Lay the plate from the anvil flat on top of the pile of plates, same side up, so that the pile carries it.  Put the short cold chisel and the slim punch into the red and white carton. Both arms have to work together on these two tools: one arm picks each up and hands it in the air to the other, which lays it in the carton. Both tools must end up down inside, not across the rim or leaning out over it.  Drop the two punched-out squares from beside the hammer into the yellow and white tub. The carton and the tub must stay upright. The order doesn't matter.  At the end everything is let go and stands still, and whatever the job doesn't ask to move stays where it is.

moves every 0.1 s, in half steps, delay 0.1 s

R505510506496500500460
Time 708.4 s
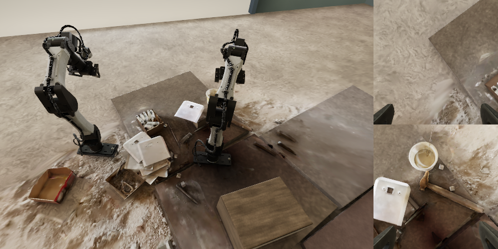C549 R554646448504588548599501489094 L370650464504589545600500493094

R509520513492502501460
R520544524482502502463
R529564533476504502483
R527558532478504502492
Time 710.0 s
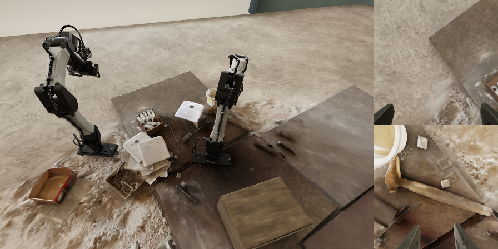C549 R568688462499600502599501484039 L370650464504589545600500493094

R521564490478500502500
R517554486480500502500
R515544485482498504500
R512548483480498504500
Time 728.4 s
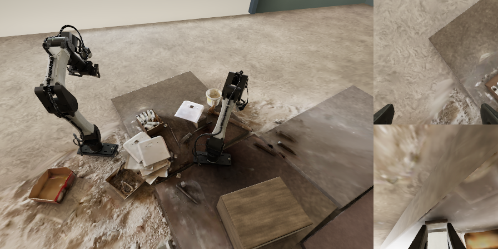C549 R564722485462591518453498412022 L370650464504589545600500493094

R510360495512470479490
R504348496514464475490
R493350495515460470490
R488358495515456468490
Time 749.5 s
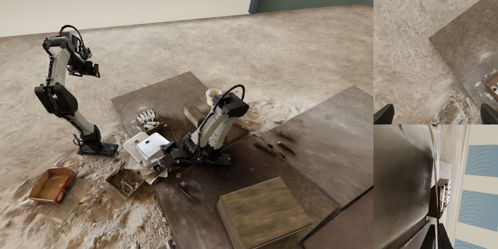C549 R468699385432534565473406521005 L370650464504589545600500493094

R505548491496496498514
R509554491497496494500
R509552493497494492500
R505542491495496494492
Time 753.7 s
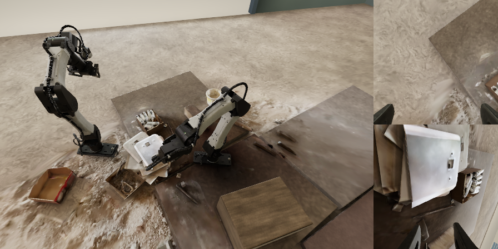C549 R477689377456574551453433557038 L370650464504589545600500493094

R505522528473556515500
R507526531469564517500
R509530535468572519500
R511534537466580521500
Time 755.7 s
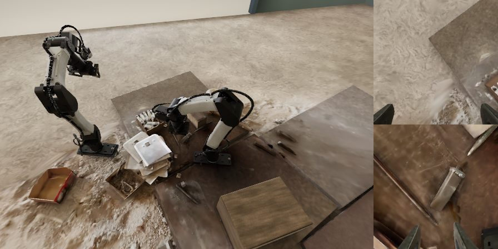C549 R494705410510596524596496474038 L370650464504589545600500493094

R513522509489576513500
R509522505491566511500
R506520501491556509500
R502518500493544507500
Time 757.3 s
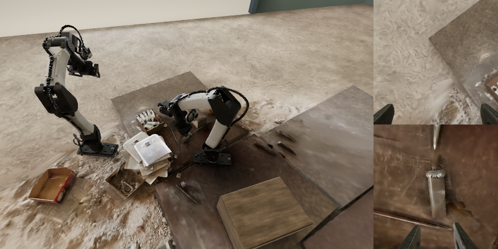C549 R497709412511599511569500428038 L370650464504589545600500493094

R502510498498498500508
R504518496498498502508
R505538493495496507505
R511556487491492507500
R513552485490492505500
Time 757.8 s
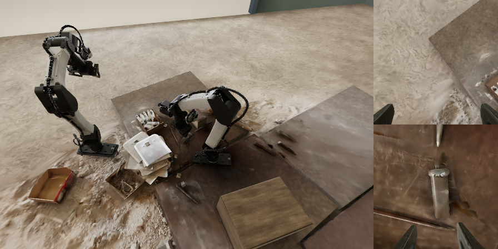C549 R497711413509599511569502427046 L370650464504589545600500493094

R507546487492490505500
R501540490494490505500
R505542489494490503500
R507534489494490501500
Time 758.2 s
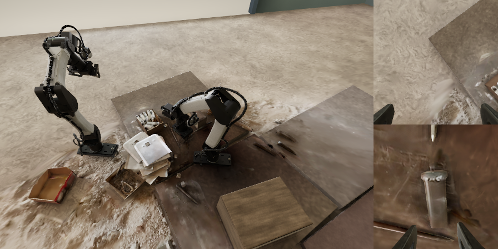C549 R497717412506600508569502428046 L370650464504589545600500493094

R509530491496492500500
R509528491496492500500
R511530491496494498500
R513526491496494496500
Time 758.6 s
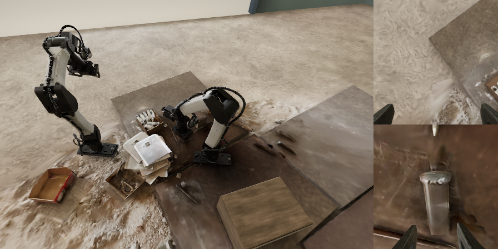C549 R497720412504600507570502429046 L370650464504589545600500493094

R511524491498494496500
R513524491498494496500
R513522489498494496500
R515518487498494496500
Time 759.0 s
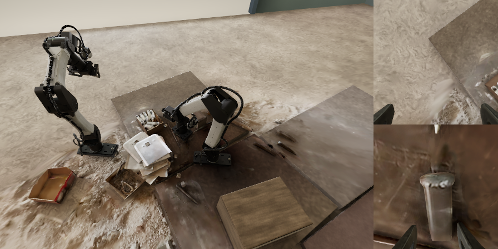C549 R496722412504600507570502429046 L370650464504589545600500493094

R513514487498494496500
R515512487498494496500
R515512487498494496500
R515512487498494496500
R515512487498494496500
R515512487498494496500
R515512487498494496500
R515512487498494496500
R515512487498494496460
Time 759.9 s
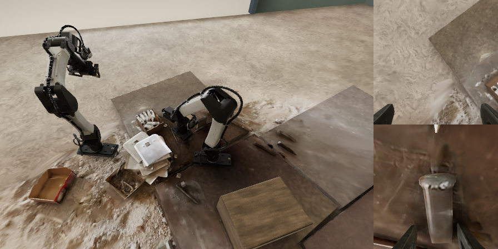C549 R496723412503600507570503429046 L370650464504589545600500493094

R515512487498494496460
R511512489498494496475
R511512491498494498476
R511512491498494498476
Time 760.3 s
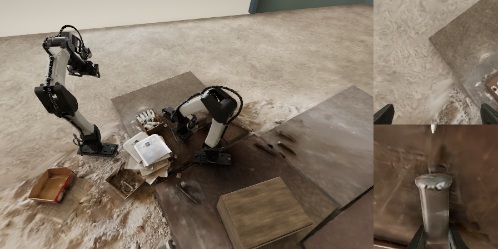C549 R497723411504600506570502429025 L370650464504589545600500493094

R511512491498494498490
R511500491
R511488491
R503460494
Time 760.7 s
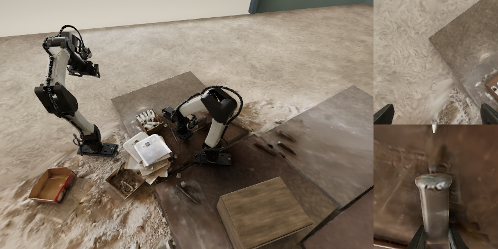C549 R497723411504600506571502429025 L370650464504589545600500493094

R494432499
R492428503
R477418510
R477420508
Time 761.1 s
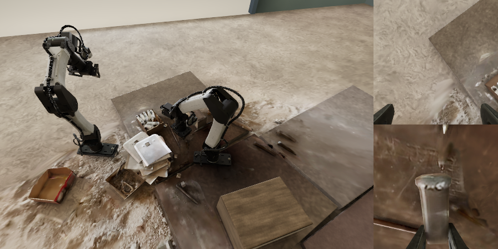C549 R494716413503600506571503430025 L370650464504589545600500493094

R471414511497496494490
R482438504497496492490
R478452502495492492490 L504504502500500498460
R472458505495490494490 L510506503499502494460
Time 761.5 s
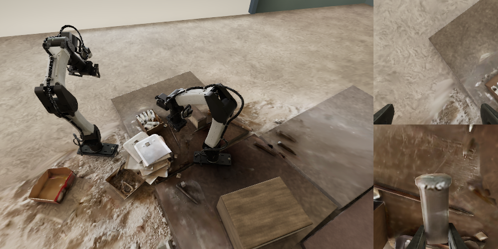C549 R487705417500600508571506430025 L370650464504589545600500493085

R453448516498486498490 L514508503499502492460
R436448526501480508490 L527516506499502484479
R432454526503472512490 L539524508500504476489
R432464526503468514490 L549526512499504472500
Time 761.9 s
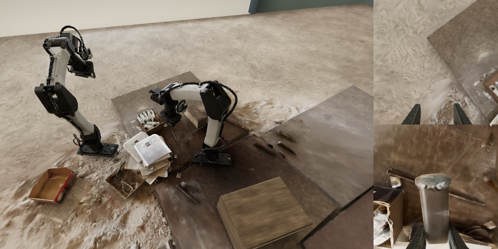C549 R479699422497600509574508433025 L371651464506590544600497493035

R453474514503472508490 L541514512504504476500
R444474519505472512490 L547508512506506473500
R430470529507468515490 L555512511505506469500
R413464538510466521490 L563518508503506464500
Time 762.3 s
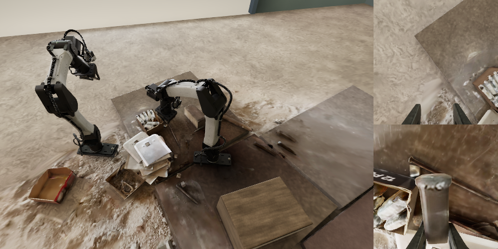C549 R472697425492599508580512441025 L376656465516590541599486492035

R405460541514462525490 L569516506502508462500
R404458543517462527490 L571510504504508459500
R404456543517462527490 L570506502504508459500
R400454545518462526490 L570504500504508459500
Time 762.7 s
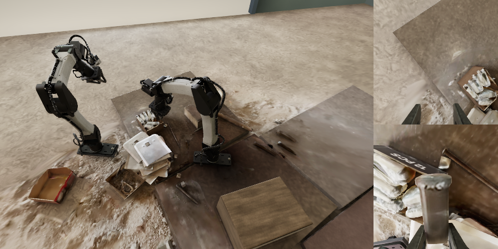C549 R461693430482598510586520454025 L384661465531587538595471490035

R398452548521462528490 L572504497502508458500
R404452545521464528490 L568502496502506460500
R402450545523462528490 L570502492500508458500
R400446545525462530490 L569498488498508458500
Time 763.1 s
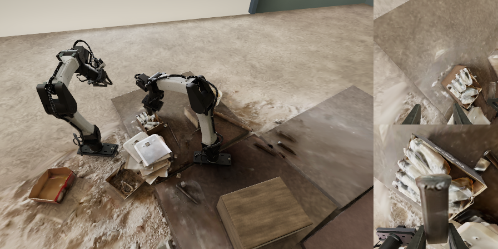C549 R449690436472595512590530468025 L392665465546582535589455490035

R404446545527464528490 L565496488498508460500
R402442545529462529490 L565496484498510458500
R402440545529462529490 L565496482496510458500
R406440543529464529490 L560494480496510460500
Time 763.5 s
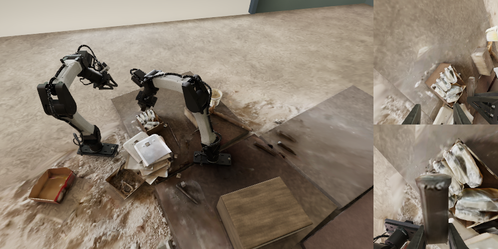C549 R438686442463592514591539484025 L400668463559575530580441490035

R411442540529468529490 L554488481497508464500
R421444533527470528490 L547486482499508468500
R429446531524474526490 L541484482499506472500
R432446528524478526490 L537486485500506474500
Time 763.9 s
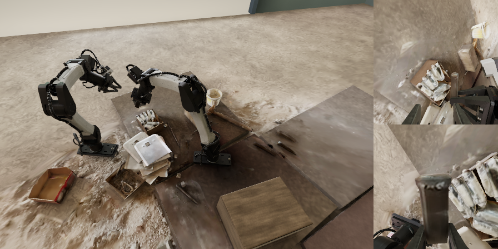C549 R430683446455588515589546498025 L406669461569567526571430492035

R438448526522480524490 L533486485500506478500
R444450523520482522490 L529486485502506480500
R446448523520484522490 L525486486502506482500
R448448521520484522490 L525484486501506484500
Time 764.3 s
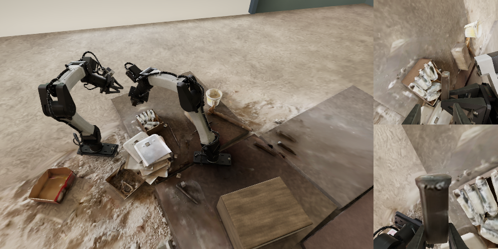C549 R426682448451586516587549506025 L408670460574563525566425493035

R448448521520484522490 L523486486501506484500
R446448523520486522490 L523488486501506484500
R450452521518488522490 L521488486501506486500
R455454518516490521490 L517486488501506488500
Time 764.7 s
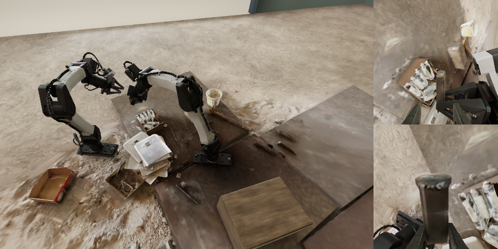C549 R424681449449584516586550510025 L410670459576560524563423493035

R461456516516490519490 L517484488503506490500
R463456513516490519490 L515486489503506490500
R463456513514492519490 L515486489503504492500
R463456513514492519490 L511488491501504492500
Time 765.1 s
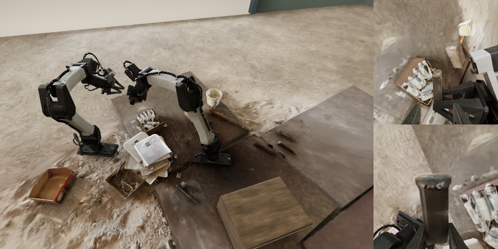C549 R423681449448584516585551512025 L411669459578559523562422492035

R467458513514494517490 L507492493
R475468512511496513490 L504498498
R485484507507498507490
R492494505
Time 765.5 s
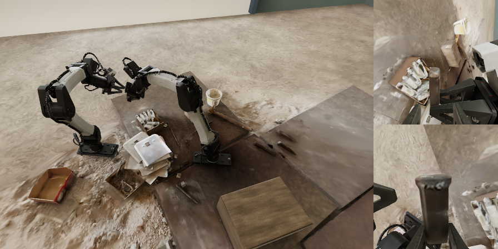C549 R419676451442579519581556517025 L412668458580556522559420491035

hold
hold
hold
hold
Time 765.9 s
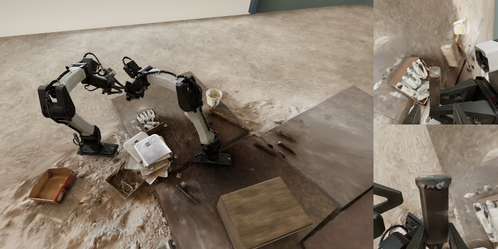C549 R418675451441578520581556518025 L412668458580556522559420491035

L506506503
L513512507
L525522512
L530526517
L524522520
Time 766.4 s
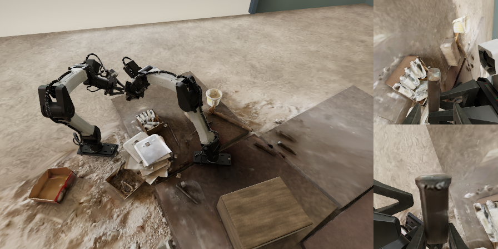C549 R418675452441578520581556518025 L415670457581555520558419491035

L516518525505494506500
L512518523505494506500
L512520519503494506500
L512520517501494506500
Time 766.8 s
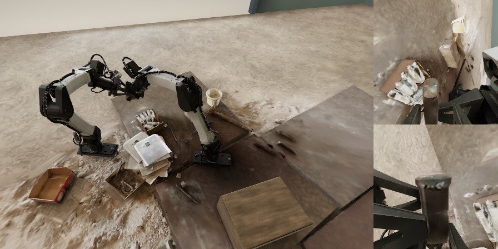C549 R419675451441579519581556517025 L419672459581554521557419490035

L511520513501496506500
L513520511501498506500
L509518509
R498496502 L507516505496498504500
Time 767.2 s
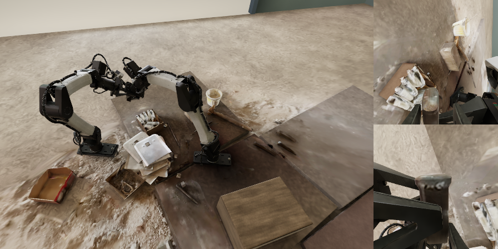C549 R419676451442579519581556517025 L421673461581554523558419489035

R498496502 L502516504496498504500
R498496502 L500514502496498504495
R498496502 L498512500496500504495
R498496502 L496512500496500504493
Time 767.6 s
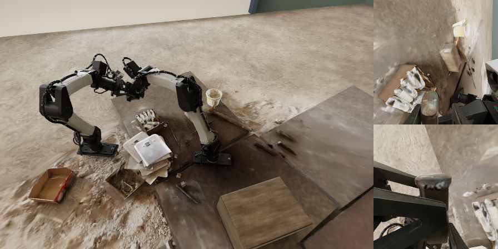C549 R419676451442579519581556517025 L421674461581554523558419489032

L494510501496500504495
L494510501496500504472
L496508498496500504474
L502500496498504498486
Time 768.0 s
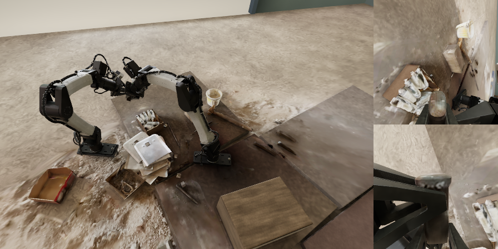C549 R419675452441579520581556517025 L420675461579557524560421490015

L502500496498504498486
L502500496498504498486
L502500496
L502500496
L502500496
